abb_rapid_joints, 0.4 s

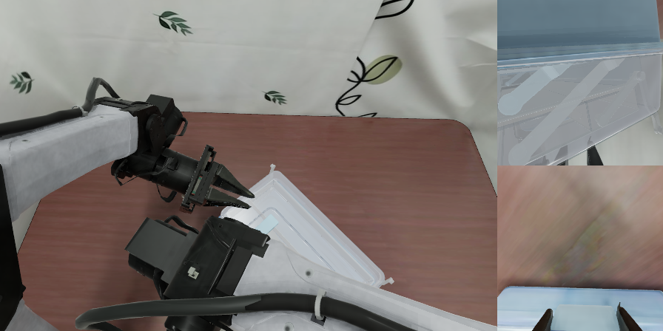R joints 66 94 68 -66 2 -68, 117 19 83, 2 -4 -100, 72 69 -1, 47. L joints -11 105 65 -59 72 -74, 260 17 134, -22 -92 -32, 95 -27 13, 13. Camera 74 3 573, 49 2 -87, 4 -100 0
T_ROB_R: MoveAbsJ [66.0,93.9,68.2,-66.4,2.0,-67.5], vmax, fine, tool0;
T_ROB_R: g_MoveTo 47.1;
T_ROB_L: MoveAbsJ [-11.0,104.7,65.3,-58.5,71.6,-74.2], vmax, fine, tool0;
T_ROB_L: g_MoveTo 13.1;

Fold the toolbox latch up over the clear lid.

T_ROB_R: MoveAbsJ [64.5,91.7,72.6,-71.7,5.6,-68.1], vmax, fine, tool0;
T_ROB_R: g_MoveTo 45.2;
T_ROB_L: MoveAbsJ [-11.4,105.5,64.6,-57.0,67.8,-74.1], vmax, fine, tool0;
T_ROB_L: g_MoveTo 12.0;
